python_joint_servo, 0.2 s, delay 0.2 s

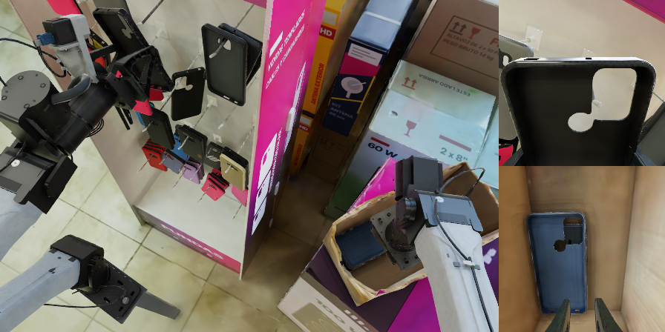R joints 25 111 91 -65 7 56, 363 -167 98, 14 -8 -99, -53 -85 -1, 23. L joints 11 45 42 4 7 -22, 322 351 354, 100 6 1, 6 -93 37, 75. Camera 65 -33 809, 37 24 -90, 54 -84 0
right.servo_j([0.435, 1.932, 1.593, -1.130, 0.128, 0.985])
right.gripper.move(0.023)
left.servo_j([0.193, 0.794, 0.740, 0.065, 0.129, -0.378])
left.gripper.move(0.075)

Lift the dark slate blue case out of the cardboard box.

right.servo_j([0.478, 1.916, 1.451, -1.024, 0.099, 1.024])
right.gripper.move(0.022)
left.servo_j([0.174, 0.814, 0.740, 0.048, 0.105, -0.376])
left.gripper.move(0.060)
